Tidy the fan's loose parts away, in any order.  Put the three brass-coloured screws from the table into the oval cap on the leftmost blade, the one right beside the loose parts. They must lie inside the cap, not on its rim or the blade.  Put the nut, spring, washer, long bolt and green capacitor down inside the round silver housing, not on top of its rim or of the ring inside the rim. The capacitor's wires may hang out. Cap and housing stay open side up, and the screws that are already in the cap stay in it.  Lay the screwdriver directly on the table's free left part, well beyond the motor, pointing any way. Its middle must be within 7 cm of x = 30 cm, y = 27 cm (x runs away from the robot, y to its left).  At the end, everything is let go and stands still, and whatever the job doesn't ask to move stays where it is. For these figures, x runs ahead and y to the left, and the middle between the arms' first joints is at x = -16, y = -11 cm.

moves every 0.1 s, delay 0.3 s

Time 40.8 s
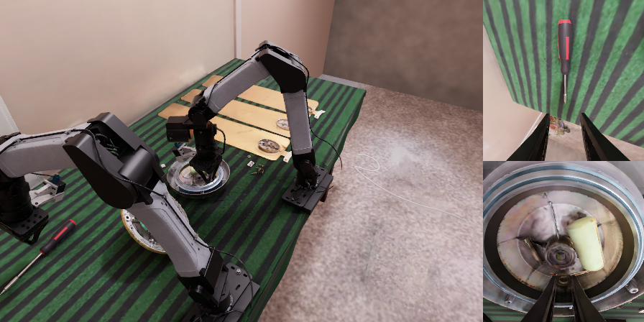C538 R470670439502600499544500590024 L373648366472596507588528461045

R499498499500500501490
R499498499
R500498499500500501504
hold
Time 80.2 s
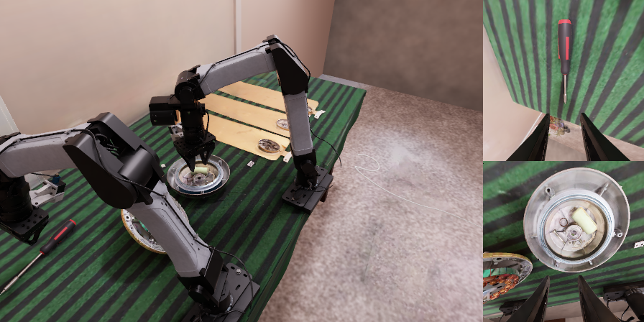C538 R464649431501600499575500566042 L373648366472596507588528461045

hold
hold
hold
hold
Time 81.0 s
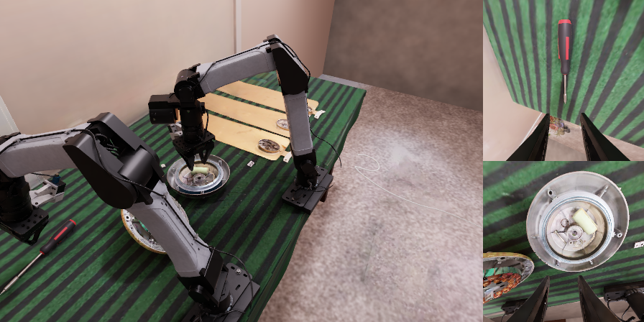C538 R464649431500600499575500566042 L373648366472596507588528461045

hold
hold
hold
hold
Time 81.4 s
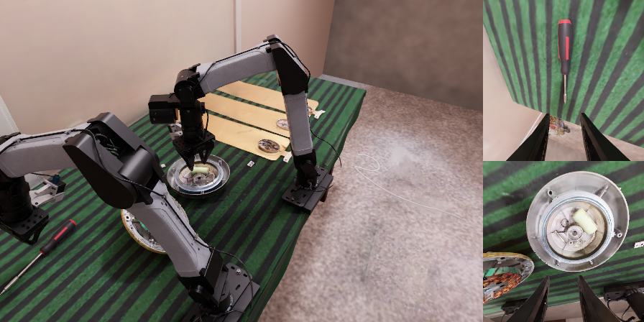C538 R464649431500600499575500566042 L373648366472596507588528461045

done
